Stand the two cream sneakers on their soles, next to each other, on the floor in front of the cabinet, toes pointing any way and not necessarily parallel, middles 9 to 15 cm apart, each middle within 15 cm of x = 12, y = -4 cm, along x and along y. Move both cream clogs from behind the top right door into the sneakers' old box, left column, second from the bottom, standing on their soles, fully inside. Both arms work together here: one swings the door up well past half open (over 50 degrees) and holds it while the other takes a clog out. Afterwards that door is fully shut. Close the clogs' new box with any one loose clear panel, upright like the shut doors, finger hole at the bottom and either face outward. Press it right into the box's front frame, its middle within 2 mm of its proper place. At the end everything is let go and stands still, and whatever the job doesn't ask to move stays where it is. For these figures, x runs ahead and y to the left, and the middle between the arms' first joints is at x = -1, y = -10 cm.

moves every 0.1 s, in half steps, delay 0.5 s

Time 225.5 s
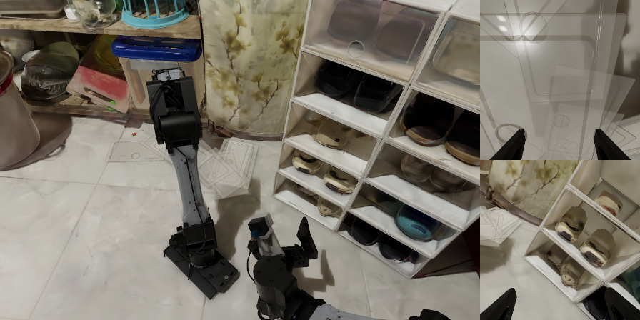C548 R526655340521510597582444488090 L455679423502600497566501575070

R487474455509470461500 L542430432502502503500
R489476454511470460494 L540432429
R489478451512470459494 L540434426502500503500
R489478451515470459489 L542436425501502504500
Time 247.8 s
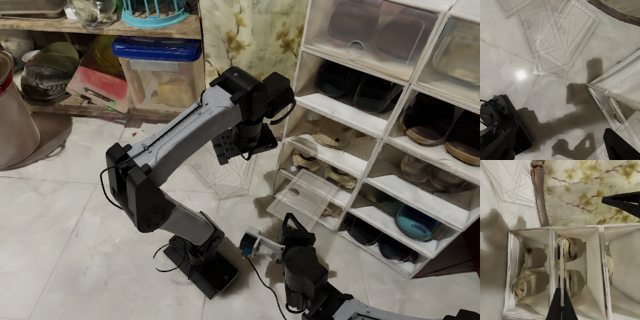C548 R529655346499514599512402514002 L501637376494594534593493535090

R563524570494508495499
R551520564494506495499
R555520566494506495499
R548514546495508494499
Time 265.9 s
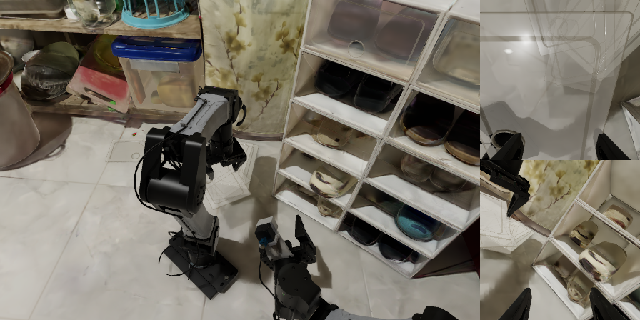C548 R526654342507504600586450496062 L488666384499600499590501545069

R515534507497536534511
R515538504498536531508
R511534502496528522511
R507528503496520515507
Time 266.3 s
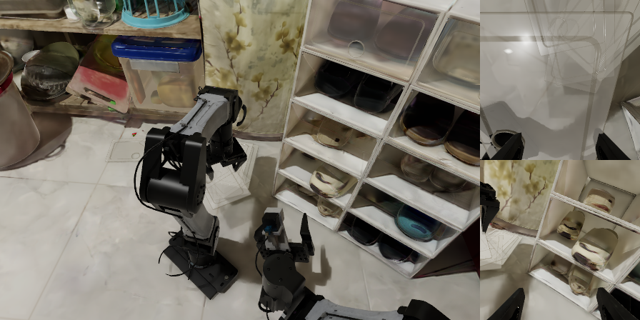C548 R528653345524503597593469478075 L488666385499600499590501545069

R504524502497514510500
R501518504496512508500
R499516506497510507500
R499516506496508505500
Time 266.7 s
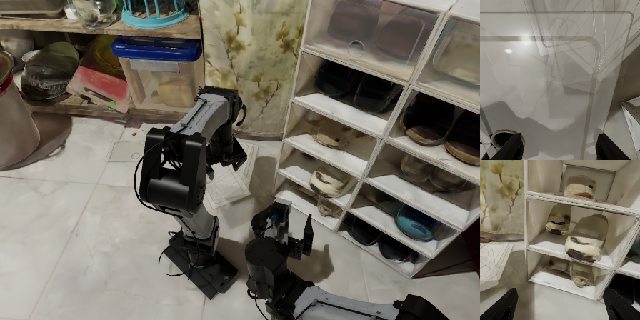C548 R530652347540507592591489461089 L488666385499600500590501545069

R501522502494506499500
R503526500492504496500
R503526498493504493500
R503524498494502495500
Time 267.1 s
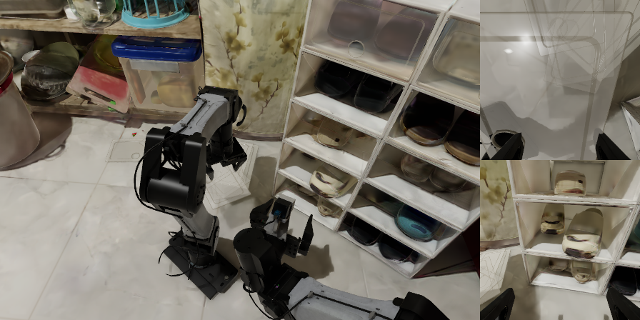C548 R530652348545509589589499454094 L488666385499600500590501545069

R502522499495502494500
R502520499495502494500
R502518499495502494500
R502512499
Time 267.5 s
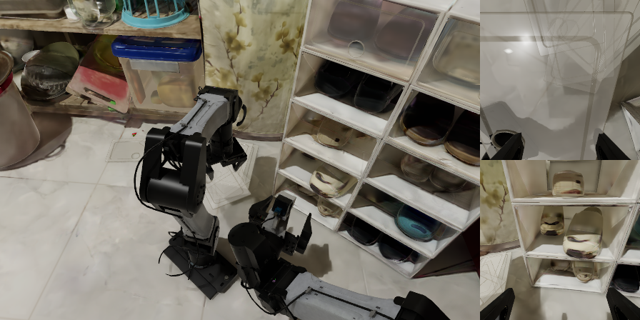C548 R529651349547510588588502453094 L488666385499600500590501545069

hold
hold
hold
hold
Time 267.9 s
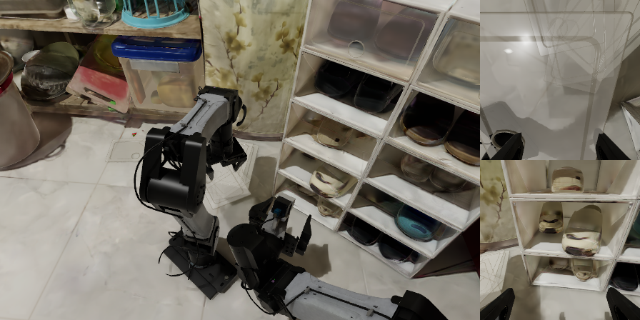C548 R529653349548511587588500452094 L488666385499600500590501545069

R520506520498504501500
R541516540495508504500
R558526557494512505500
R548526546494510502500
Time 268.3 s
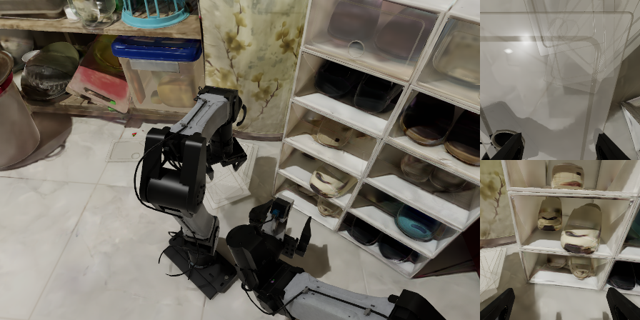C548 R530654349548511587587498452094 L488666385499600500590501545069

R547526545494508502500
R543524546494508502500
R540518545495508504500
R544514547497508502500
R546514543496510501500
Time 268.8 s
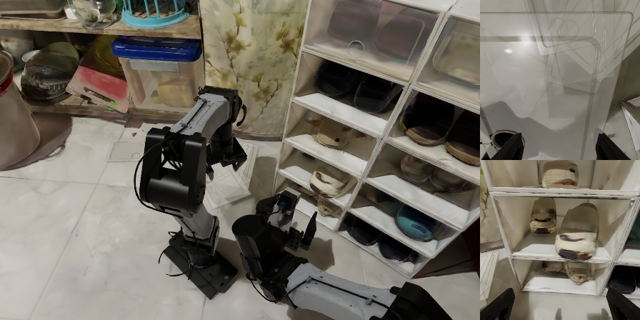C548 R536655354554512584584499446094 L488666385499600500590501545069

R540512542496508501500
R533508543498508501500
R529508536
R524508530
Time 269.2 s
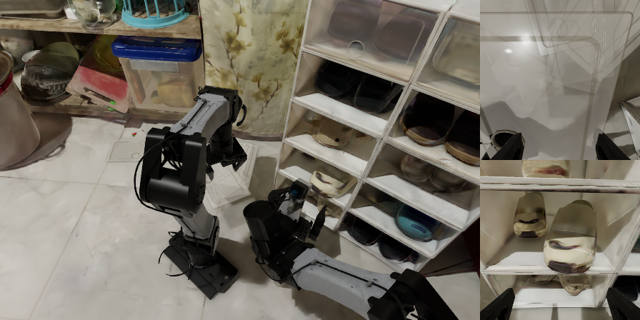C548 R543658361559513579580498440094 L488666385499600500590501545069

R524510522
R521508522
R513508518
R505510511
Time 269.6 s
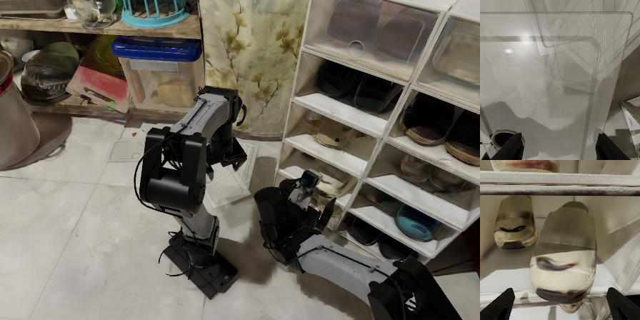C548 R550658367565513575576499435094 L488666385499600500590501545069

R499512506
R496512505497494500500
R498514504497496500500
R498514504496496501500
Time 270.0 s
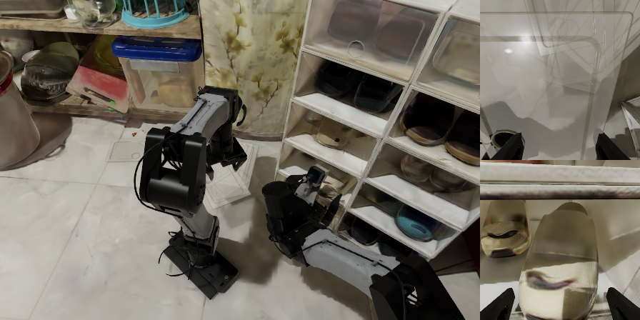C548 R555658370566514574574499433094 L488666385499600500590501545069

R498514501497496500492
R500510500497498500492
R502508499497498500484
R502502499497500500484
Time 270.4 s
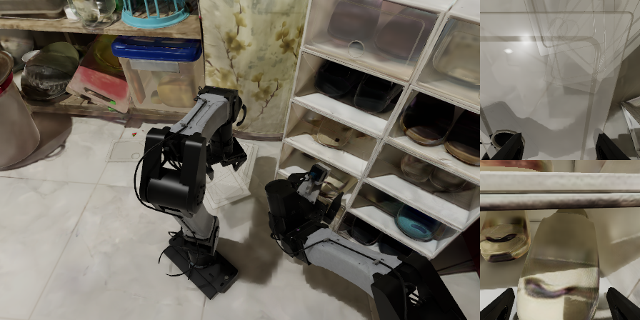C548 R555658371566513574575500433094 L488666385499600500590501545069

R502502499499500498484
R503502500499500498484
R502502499499500498492
R502502499500500500492
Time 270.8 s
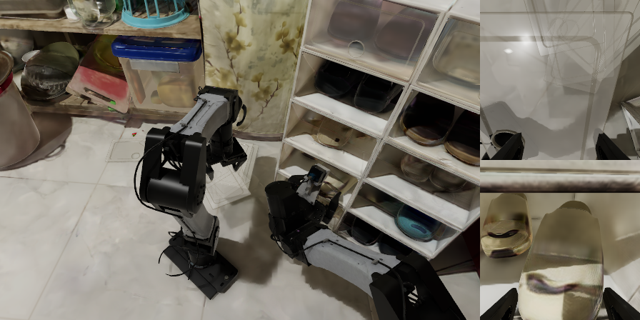C548 R555659372565514575576499435084 L488666385499600500590501545069

R499490496500500500492
R497480492502498499490
R493470490
R491460487502496499490
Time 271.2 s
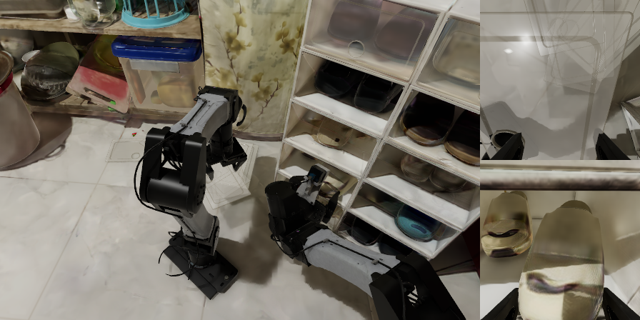C548 R555660372565514575576499435081 L488666385499600500590501545069

R492460486
R496462488
R496462488
R495462489
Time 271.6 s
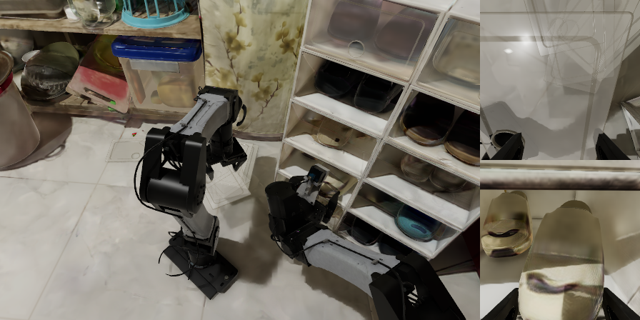C548 R555660372564514575576499435081 L488666385499600500590501545069

R495462489
R495462489
R496462491
R495464494
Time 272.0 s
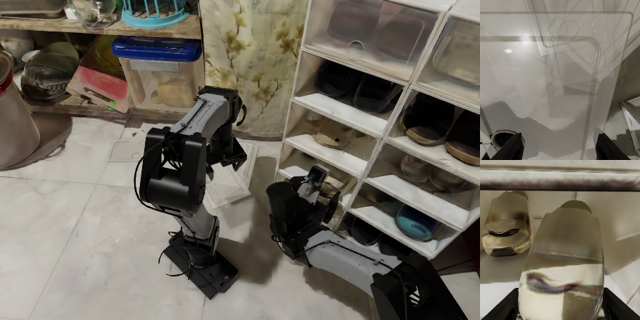C548 R555660371564514576577499436081 L488666385499600500590501545069

R496466495510502503490
R500468500511504505490
R504472502511504505490
R507476503511504505490
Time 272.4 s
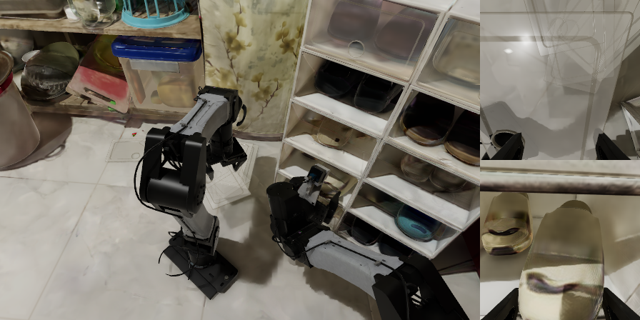C548 R555659371563515576577496436081 L488666385499600500590501545069

R505480504511504505490
R507484503508504504490
R506490501505504504490
R503496500
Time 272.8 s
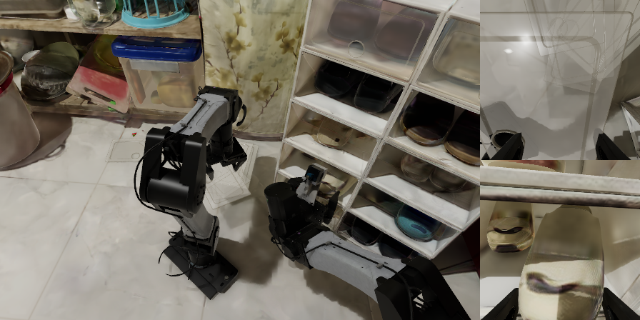C548 R554658370563515576578494438081 L488666385499600500590501545069

hold
hold
hold
hold
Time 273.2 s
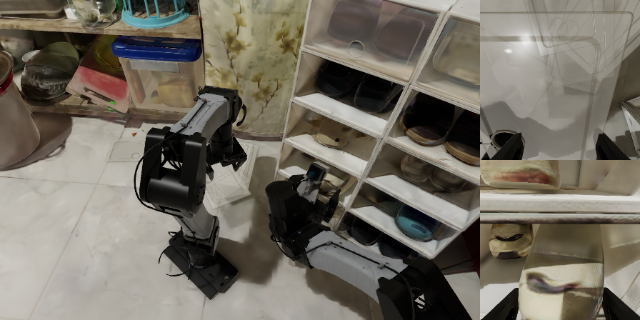C548 R554655370563514576577497437081 L488666385499600500590501545069

hold
hold
hold
hold
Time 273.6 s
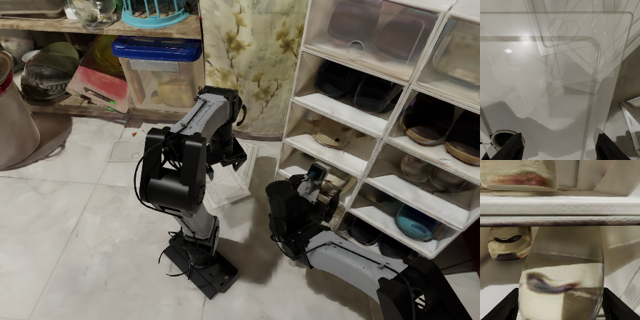C548 R554655370564513576577498436081 L488666385499600500590501545069

hold
hold
hold
R487494492502492499490
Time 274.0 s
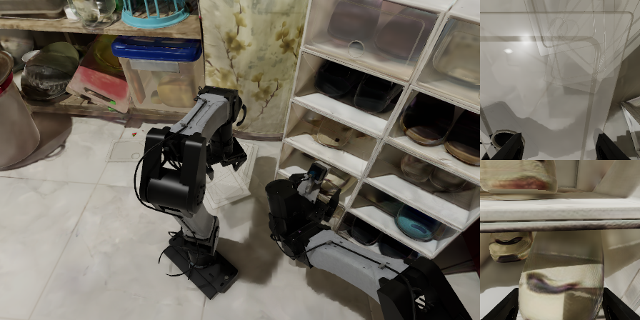C548 R554655370564513576577499436081 L488666385499600500590501545069

R472488481504486499490
R463488470507480500490
R452490461506476501490
R448494456506470501490
R450498455503466500490
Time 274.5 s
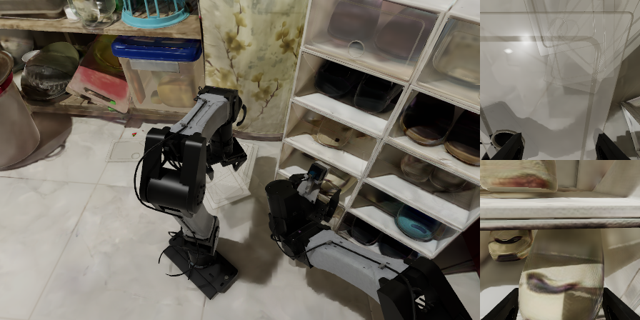C548 R554655370564513576577499436081 L488666385499600500590501545069

R456502450503464500490
R458502449503462500490
R461502442504460502490
R461504439504458502490
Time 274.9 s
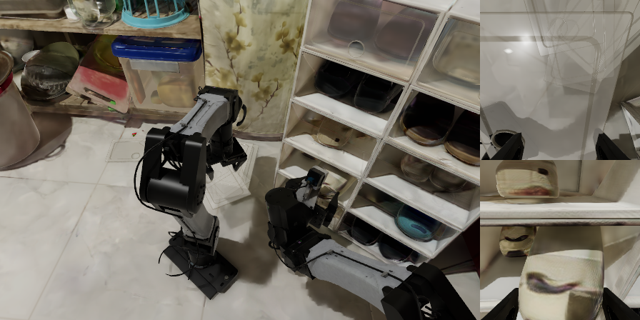C548 R550653365559511580580500441081 L488666385499600500590501545069

R465502431504458502490
R467502427504458502490
R473502421504460502490
R476502419504460502490
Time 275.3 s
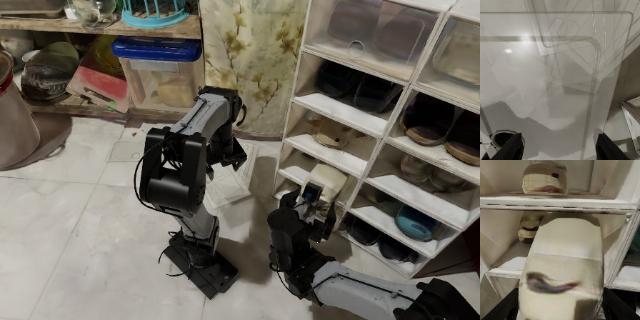C548 R546653356547511587588499453081 L488666385499600500590501545069

R483502416501460502490
R490504414501462502490
R503510416502468503490
R513516419501476504490
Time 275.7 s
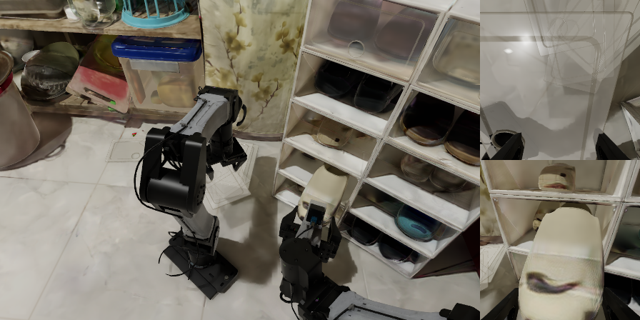C548 R543653344532512594595499468081 L488666385499600500590501545069

R509520441500482503490
R518530450498492504490 L499500496
R529542452496498505490 L498500494497498500490
R545558443494504505490 L499500491
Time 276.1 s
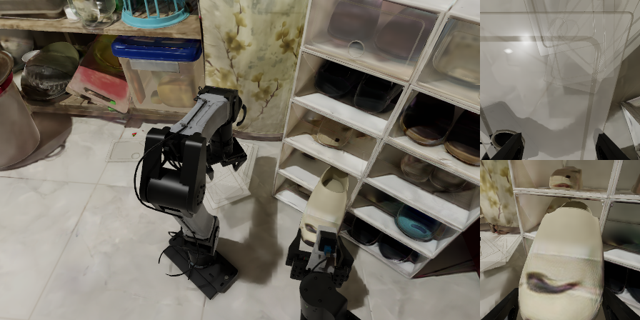C548 R543652330517512598598499483081 L488666385499600500590501545069

R537546459495504504490 L500500493
R540544459495508504490 L510494476496500501490
R544550456495510504490 L520486459496502501490
R557564442491510501490 L525480442494506502490
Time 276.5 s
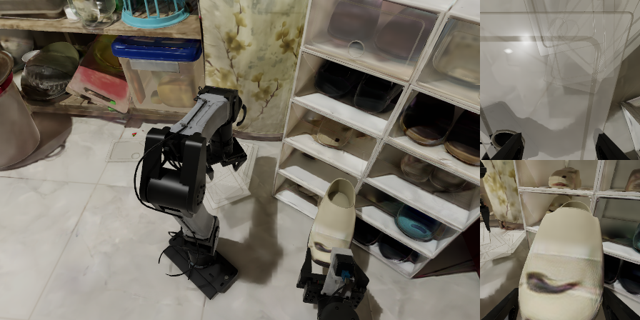C548 R547654320512513599599500488081 L488666385499600500590501545069

R548558453492510499490 L521482448496504501490
R549554452494510502490 L521482443496504501490
R551554448495510504490 L527482438494506502490
R555554446495508504490 L527482438494506502490
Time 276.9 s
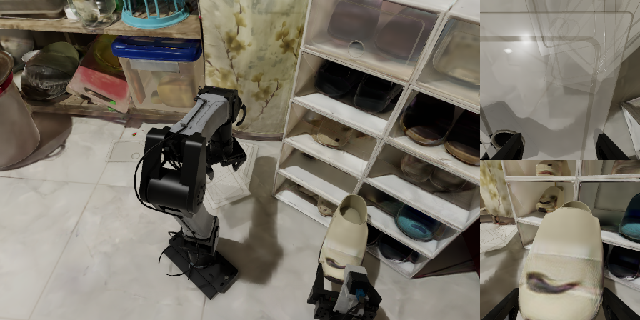C548 R553658314515515598599502485081 L488666384499600499589501545069

R541558458497506507490 L531476431495506504490
R526560471501504509490 L535472425497506502490
R514576482 L543466420498510501490
R511584487500500500490 L540464419498510501490
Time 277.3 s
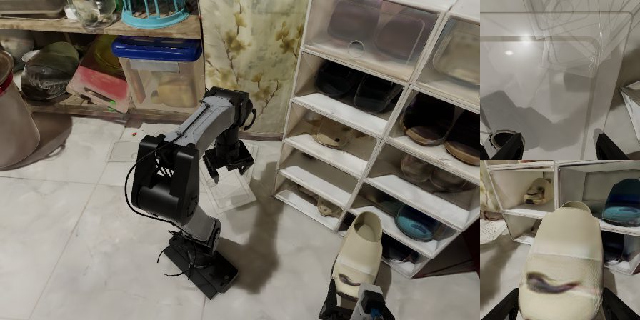C548 R560664307519517597598504480081 L493663378499600500592501540069

R513576488496500495490 L541466421498510501490
R517564485494500492490 L544470424498512501490
R515534487 L526480447
R515520487 L529486452497508502490
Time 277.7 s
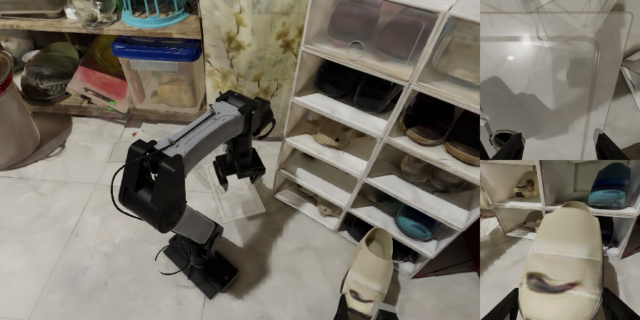C548 R565671302521519596597507477081 L500660369499600500595501531069

R513512488 L538490450497516502490
R515514487 L533494457497518502490
R517516485497500492514 L541498458498522501490
R517518485496498491514 L550500459498528501490
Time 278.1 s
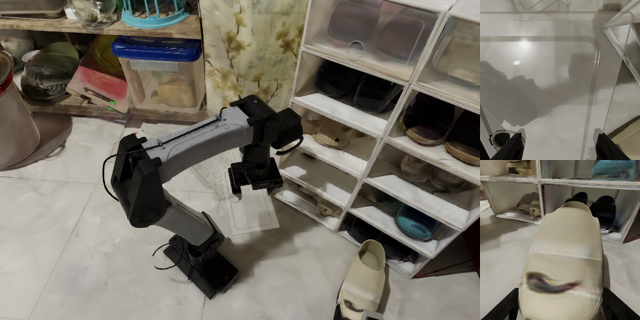C548 R566684301523521595597501477081 L510654358501600501598499518069

R515518487496498491511 L547500463499526498490
R510518490493496490500 L547502466499526498490
R503512493493496493500 L542504470499524498490
R499510496494496495500 L544502466499528498490
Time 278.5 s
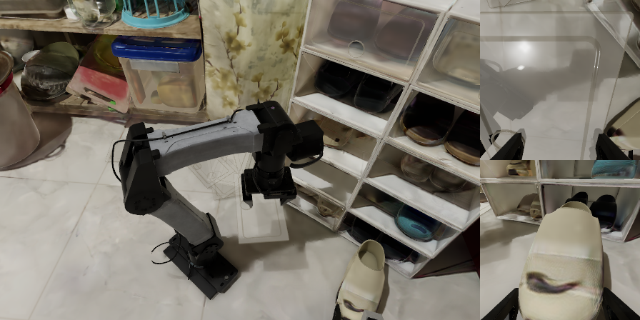C548 R566684301522520595597503477082 L516653351501600501600499508069

R499508498494496495500 L536504474499522498490
R499506498495498496500 L528502477499520498490
R497506500 L522500479498518501490
L521500478498516501490
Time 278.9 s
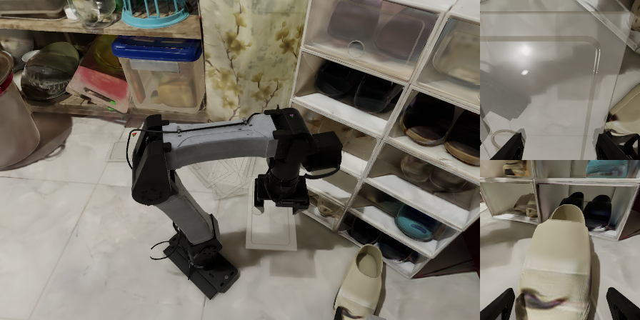C548 R568684300523520595597502476094 L523653346500600501600500494069

L518502480498514501490
L513502481498514501490
L514502482498514501490
R497496502 L516502481498514501490
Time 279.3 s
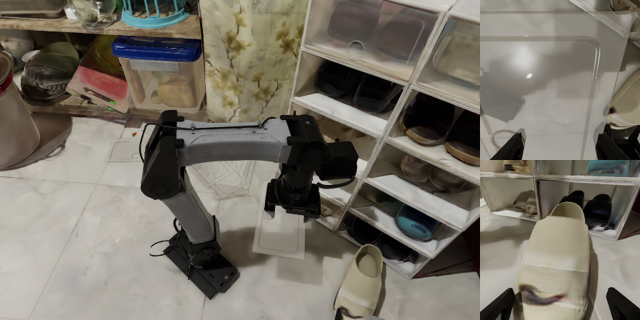C548 R568685299523521595597499476094 L529654342501600501599499483069

R497496502 L514502482498512501490
R498496501 L508500487498508501490
L503500490498506501490
L499500491
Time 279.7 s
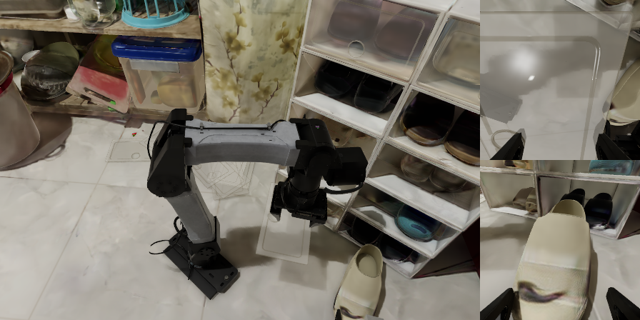C548 R568686299523522595597498477094 L532654340500600501597500477069

L499500491
L499500491
L499500491
L500500493
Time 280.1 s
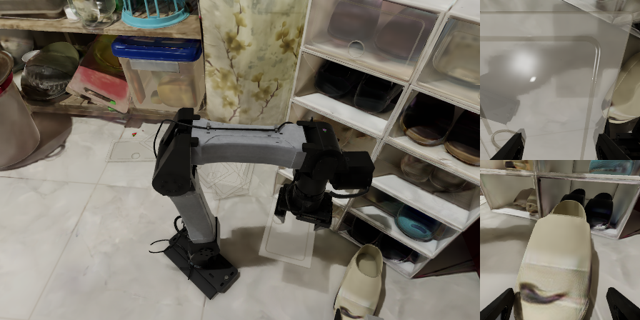C548 R568686299523522595597499477094 L534654339500600501596500473069

L499500496
L498500497
L496500498
L496500498
L496500498
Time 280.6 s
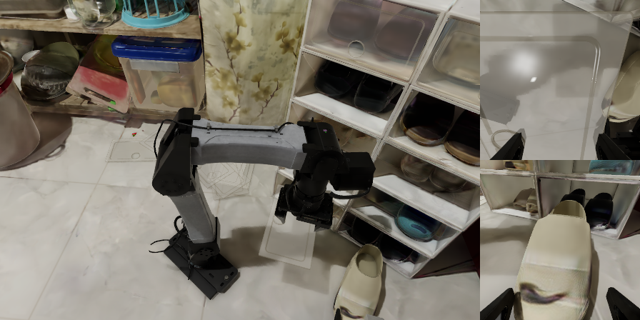C548 R568686299523522595597499477094 L534654338500600501596500472069

hold
hold
hold
hold
hold
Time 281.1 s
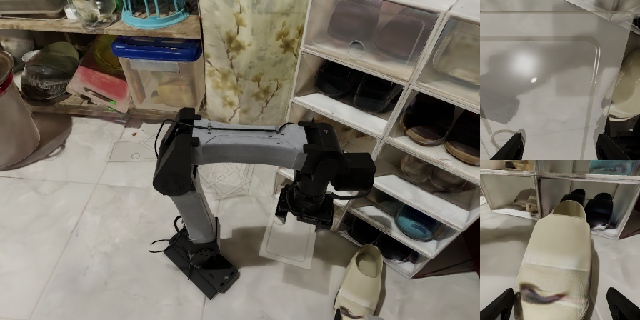C548 R568686299523522595597499477094 L535654338500600500596500471069

R511480487495502489500
R521458475488504477500 L501502502503498500490
R517434473491502477500 L500502500
R520438473489502471500 L500504500
R519466479483502463500 L500504503
R499472488490498458500 L501504504
R480464497497492458500 L499504506
R480472500500492466500 L501504504
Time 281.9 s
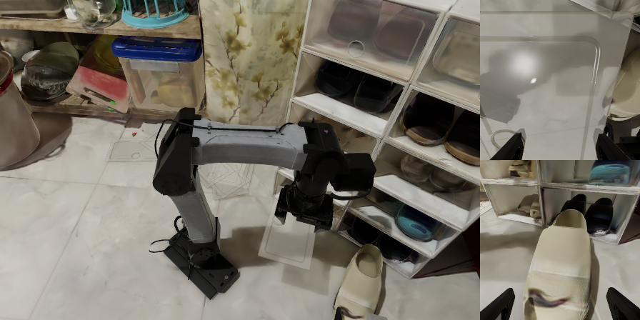C548 R566678298521521596598503478094 L534654337499600500596501471069

R472468503503490463500 L501504504
R465462506506486461500 L501504504
R456460507506484454500 L500504503
R455462506505482449500 L500504503
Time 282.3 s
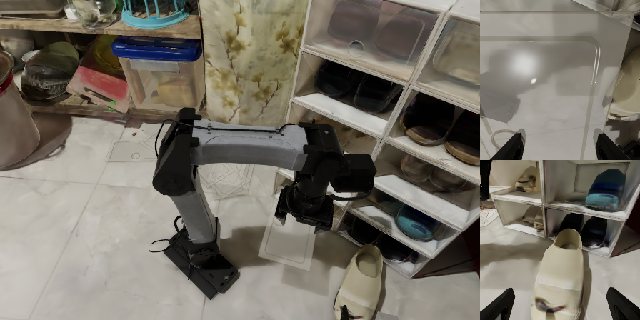C548 R566668296520520596598496480094 L534654337499600500596501471069

R455464506506482446500
R454464504506480446500
R452468505505480445500
R449470505503478446500
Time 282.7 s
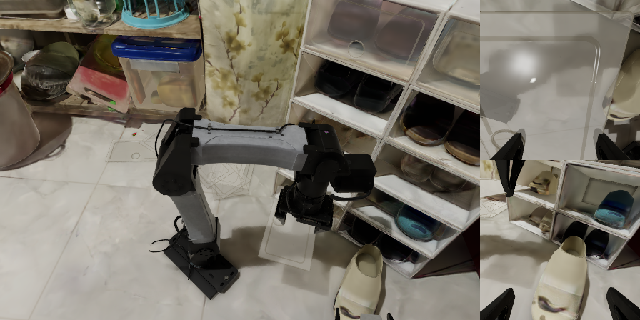C548 R561665295516516597597478488094 L534655337499600500596501472069

R446472507503476446500
R445474505503476446500
R444476504502474444500
R441476503502474444500
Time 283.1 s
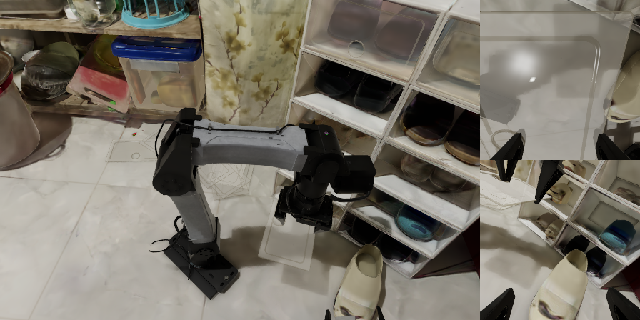C548 R555662295510512599589454497094 L534655338499600501596501472069

R441474503503472446500
R441474503505472445500
R440472506506472446500
R439468507510472449500
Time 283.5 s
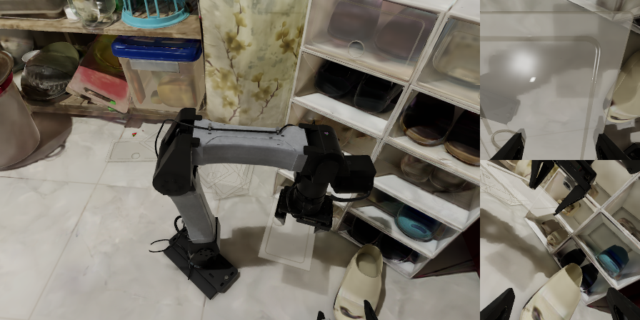C548 R550659296502510600574432505094 L534655338499600501596501472069

R439468515515470452496
R440470519519470454500
R443478527522470455491
R446478534526472457494
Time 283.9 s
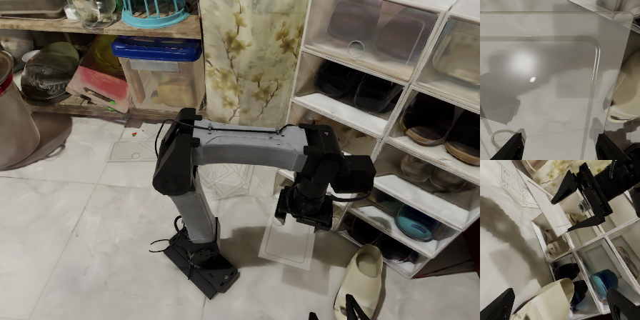C548 R543656296493509599553416511094 L534655338499600501596501472069

R448482537527472458491
R448486540527472458494
R451486545521476468488
R453488551517480475491
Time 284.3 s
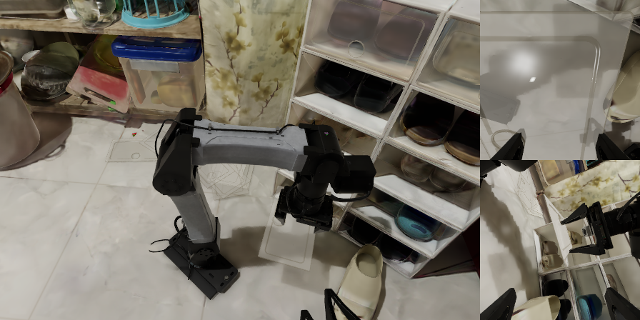C548 R535653297482508598530405513089 L534655338499600501596501472069

R458488555512486489483
R464492553506490495488
R470494547504492499493
R478492531504492502500
